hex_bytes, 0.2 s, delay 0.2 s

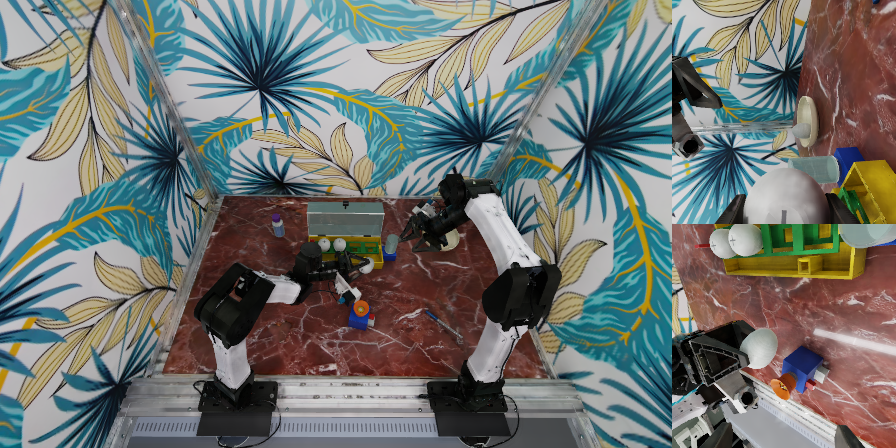R 215 660 452, -63 78 -5, 77 62 -11, 58. L 93 742 425, 97 15 21, -13 99 -9, 44. Camera 889, 1 78 62, 100 -1 0

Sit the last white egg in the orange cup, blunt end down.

71378F85E7F67849495E989D7627D98A585593390B
